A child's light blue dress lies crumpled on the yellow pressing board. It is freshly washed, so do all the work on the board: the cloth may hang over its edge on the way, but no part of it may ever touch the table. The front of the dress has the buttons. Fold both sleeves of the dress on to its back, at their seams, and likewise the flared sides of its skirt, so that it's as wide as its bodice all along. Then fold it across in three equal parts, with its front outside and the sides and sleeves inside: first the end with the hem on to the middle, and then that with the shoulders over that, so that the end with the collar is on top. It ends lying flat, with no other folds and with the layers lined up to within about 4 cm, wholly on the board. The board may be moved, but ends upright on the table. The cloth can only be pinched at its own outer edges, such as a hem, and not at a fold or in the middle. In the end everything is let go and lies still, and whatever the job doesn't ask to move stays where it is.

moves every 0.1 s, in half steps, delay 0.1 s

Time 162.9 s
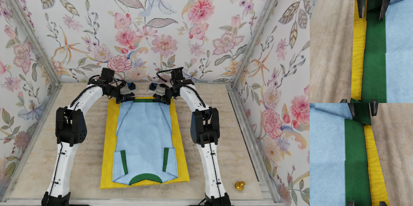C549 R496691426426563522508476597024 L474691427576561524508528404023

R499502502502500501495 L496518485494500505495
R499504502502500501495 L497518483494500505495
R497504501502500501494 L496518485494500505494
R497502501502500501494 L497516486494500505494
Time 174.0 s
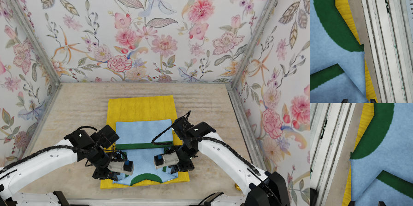C549 R514683322461590481470507595022 L464686315539590481478489403021

R502484472484498502500 L506476499497500493500
R502484472484498502500 L506476499497500493500
R502486475486498500500 L506480499499502494500
R502492479488498499500 L504488498
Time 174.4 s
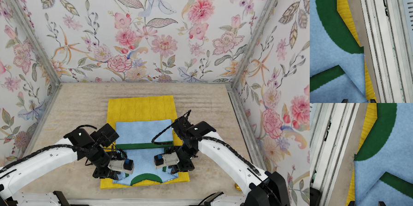C549 R514682321460589478470509595022 L465684315541589481479489403021

R503496485493498500500 L499494497
R504500491
R502500497
hold
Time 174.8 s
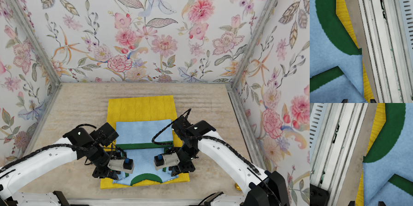C549 R514681319460588474470514594022 L465683315542589479478488403021

hold
hold
R496514499 L508512498501498498500
R491528499501498498500 L518524495501496498500
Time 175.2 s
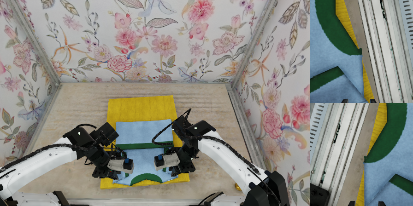C549 R514681319460588474469514594022 L465683315542588479478488403021

R487540498 L523536491500494500500
R487542498501498498500 L522544489499492502500
R488536504 L517540492499490502500
R488534507 L516538498501490503500
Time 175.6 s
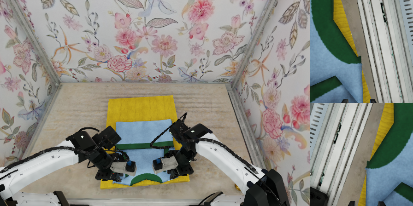C549 R513685317461588473466514593022 L468686313543588480479488403021

R490532508 L512536501501492503500
R494528505 L507532500501494503500
R497528505 L502536501501494506500
R497528505 L500538500501496506500
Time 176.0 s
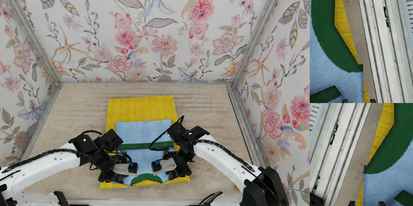C549 R512688317461588473466513593022 L470688313545587481481488403021

R498530503 L497540501501496506500
R498530503 L497540501500498507500
R499524504 L496534502500498507500
R499518504 L496530502500498507500
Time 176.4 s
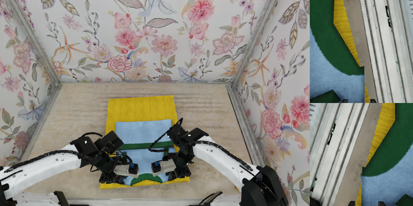C549 R512691317461588473466513593022 L470690313545587481481488402021

R499514504501502498495 L496526499501498506495
R499512504501502498495 L494526498500498507495
R501512503499502497494 L494524498500498507494
R501512503499502497494 L494524498500498507494
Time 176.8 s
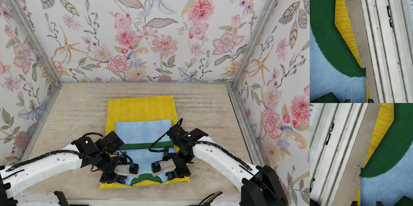C549 R511692318460588474466513593017 L471691313546587481481489402016

R502512501499502497494 L493520500500498507494
R502508501501502498495 L494516501501498506495
R502506501501500498495 L493512503501498506495
R502506501501500498495 L493512503501498506495
